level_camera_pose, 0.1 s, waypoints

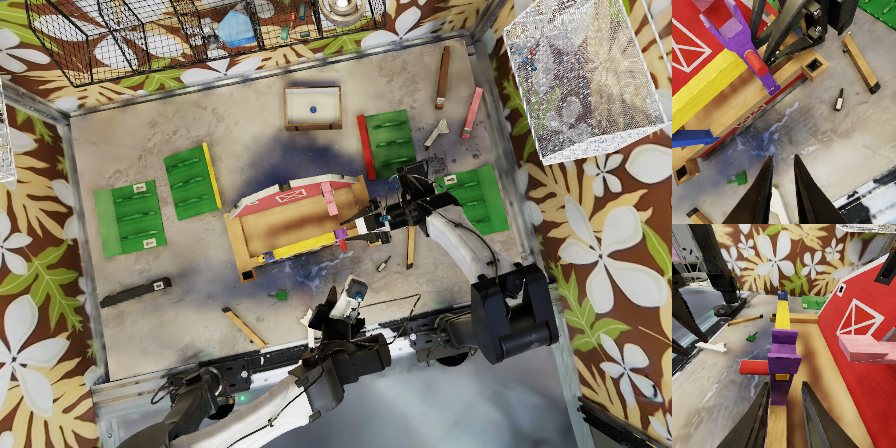R 27 748 45, -93 26 -27, -29 -3 96, 31. L 5 744 -93, 4 77 64, 92 23 -33, 22. Camera 867, 0 100 8, 100 0 0
R507687261407526473471497596031 L501686227504577564592523467022

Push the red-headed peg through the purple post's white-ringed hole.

R510688261407526473472501596031 L496687224511584554578527443054
